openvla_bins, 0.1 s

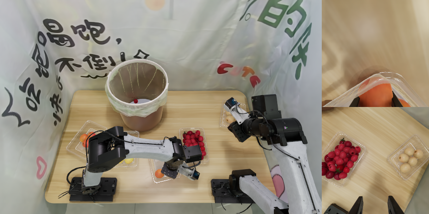R 286 75 734, -18 7 98, 83 -53 19, 34. L 48 286 851, -2 54 84, -43 76 -50, 35. Camera 898, 1 -54 -84

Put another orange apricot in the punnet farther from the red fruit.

128 128 128 128 128 128 93 127 120 116 128 128 128 81
